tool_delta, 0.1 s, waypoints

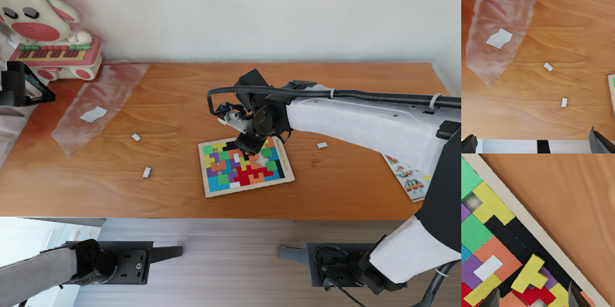R 46 505 275, -21 95 22, 49 -10 86, 56. L -358 254 223, 0 90 43, 100 -1 2, 92. Camera 558, 0 91 42, 100 0 0

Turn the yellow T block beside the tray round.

R500497509520497440500 L500500500
